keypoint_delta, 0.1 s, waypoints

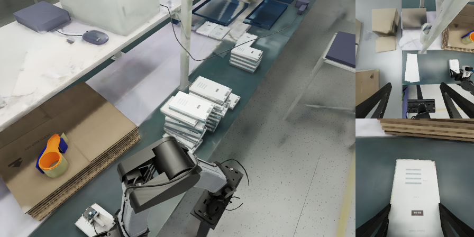R -224 805 186, -55 77 34, 55 2 84, 84. L -468 412 -116, -40 87 30, 58 -1 81, 95. Camera 834, 1 77 63, 100 -1 0

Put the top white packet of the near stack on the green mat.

R503510503497492522495485508
